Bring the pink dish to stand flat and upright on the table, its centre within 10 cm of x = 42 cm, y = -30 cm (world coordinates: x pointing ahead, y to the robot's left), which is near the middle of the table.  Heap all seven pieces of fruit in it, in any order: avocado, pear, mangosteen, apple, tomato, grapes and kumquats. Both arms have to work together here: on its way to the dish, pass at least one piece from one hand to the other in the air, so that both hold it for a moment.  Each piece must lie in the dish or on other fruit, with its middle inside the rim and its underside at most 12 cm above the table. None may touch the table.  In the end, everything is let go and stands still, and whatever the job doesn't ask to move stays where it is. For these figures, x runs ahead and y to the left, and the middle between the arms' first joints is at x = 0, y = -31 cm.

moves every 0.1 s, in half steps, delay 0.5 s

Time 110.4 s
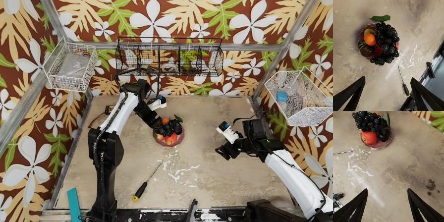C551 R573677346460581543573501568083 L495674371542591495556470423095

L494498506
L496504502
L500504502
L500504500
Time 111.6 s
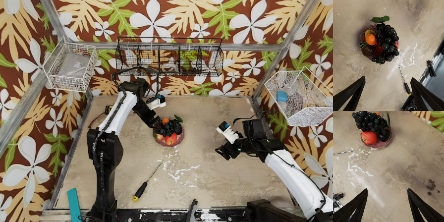C551 R573677346460581543573501568083 L494672372542591497554472421095

L500504500
L500504500
L500504500
L500504500
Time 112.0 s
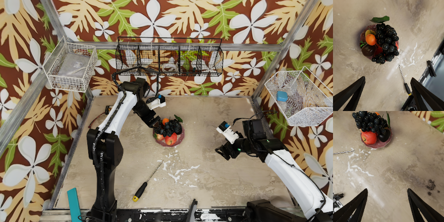C551 R573677346460581543573501568083 L494672372542591497554472421095

L500504500
L500504500
L500504500
L498504502
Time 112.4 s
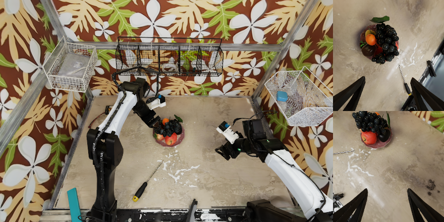C551 R573677346460581543573501568083 L494672372542591497554472421095

L498504502
L500504502
L500504500
L500504500
L498504502
L498504500
done
